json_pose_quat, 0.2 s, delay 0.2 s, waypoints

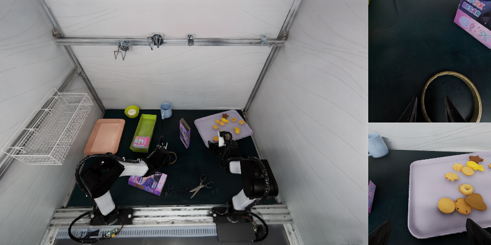R 396 -269 92, 88 21 -42, 20 -98 -7, 94. L 329 61 34, 69 -19 -70, -25 -97 2, 36. Camera -125 -41 927, 63 -2 -78, -2 -100 1
{"right": {"position": [0.396, -0.269, 0.092], "rotation": [0.081, -0.840, -0.066, -0.533], "gripper": 0.094}, "left": {"position": [0.329, 0.061, 0.034], "rotation": [0.057, 0.915, -0.115, 0.383], "gripper": 0.036}}

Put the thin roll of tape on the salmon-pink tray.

{"left": {"position": [0.331, 0.069, 0.018], "rotation": [0.045, 0.917, -0.120, 0.378], "gripper": 0.035}}
